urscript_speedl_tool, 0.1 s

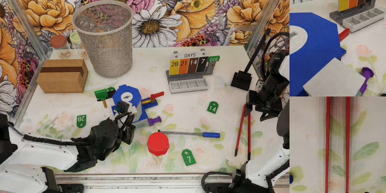R 383 619 370, -4 99 -11, 93 0 -36, 55. L -67 611 363, 46 34 82, 87 0 -49, 0. Camera 721, -3 80 60, 100 3 0

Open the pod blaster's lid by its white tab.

speedl(in_tool([0.079, 0.005, 0.130, 0.01, 0.18, 0.02]), a=5) # right
rq_move(109) # right
speedl(in_tool([0.017, -0.010, -0.026, 0.03, -0.25, 0.14]), a=5) # left
rq_move(255) # left
